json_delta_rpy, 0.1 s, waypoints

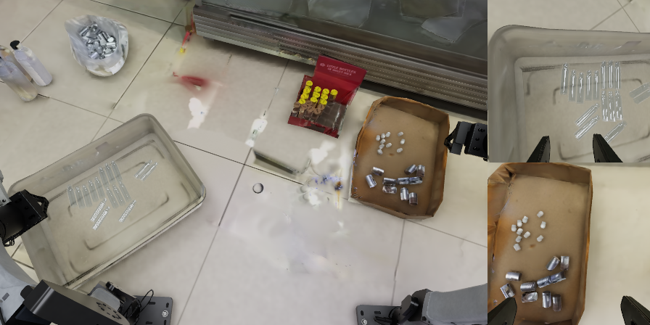R 364 -449 187, 45 -6 -89, -22 -97 -5, 90. L 194 500 156, 56 10 -82, 53 -81 26, 37. Camera -2 52 800, 45 1 -90, 4 -100 1

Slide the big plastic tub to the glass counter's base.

{"right": {"position": {"x": -0.3, "y": -0.6, "z": -0.6}, "rotation": {"roll": 0.1, "pitch": 0.3, "yaw": -0.2}, "grip": 1.00}, "left": {"position": {"x": -10.2, "y": 24.6, "z": -3.3}, "rotation": {"roll": -0.9, "pitch": -2.6, "yaw": -1.2}}}
